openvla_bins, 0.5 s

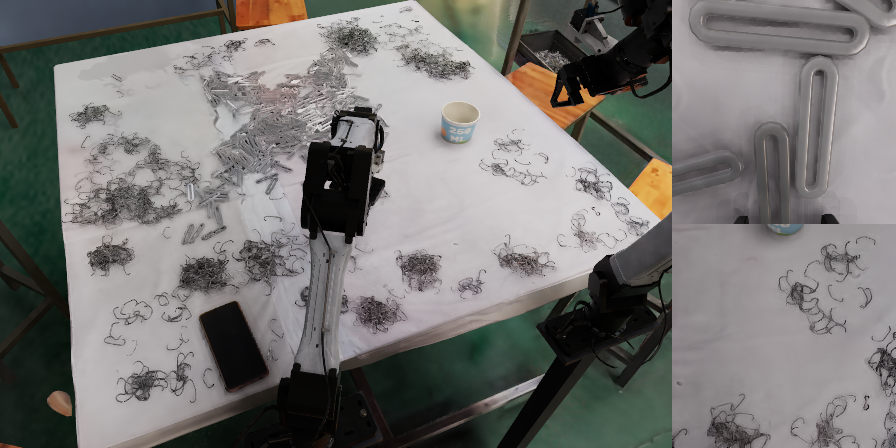R 426 -226 911, -18 23 96, 93 -27 24, 95. L 48 -30 1143, 5 60 80, 89 33 -30, 33. Camera 847, 0 -67 -74

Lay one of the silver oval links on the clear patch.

128 128 128 128 128 128 255 128 130 129 128 128 128 89
